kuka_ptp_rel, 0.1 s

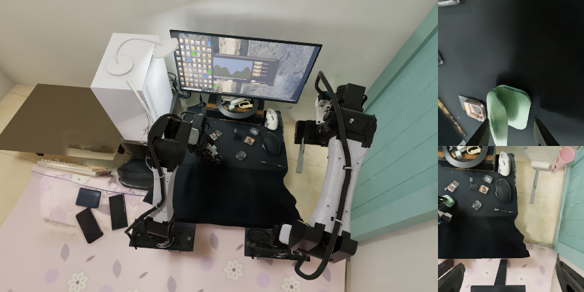R joints -14 78 98 -84 -6 -12, 274 -249 425, 45 0 -89, -1 -100 0, 92. L joints -10 127 64 -7 12 118, 413 89 41, 29 -26 -92, -71 59 -39, 42. Camera -131 8 1062, 48 3 -88, 7 -100 1

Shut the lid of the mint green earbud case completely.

L: PTP_REL {A1 0.13, A2 0.24, A3 -0.21, A4 0.27, A5 -0.04, A6 0.07}
L: GRIP(41.7)
